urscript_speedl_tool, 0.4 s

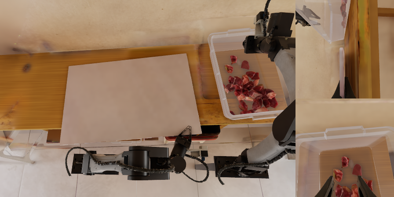R 382 688 485, 1 78 62, 100 0 -1, 39. L 127 844 159, 45 6 89, 0 100 -7, 3. Camera 872, -6 94 34, 100 7 0

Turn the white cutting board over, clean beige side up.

speedl(in_tool([0.000, 0.000, 0.000, 0.00, 0.00, 0.00]), a=5) # right
rq_move(148) # right
speedl(in_tool([0.000, -0.001, -0.001, -0.01, 0.01, 0.00]), a=5) # left
rq_move(255) # left
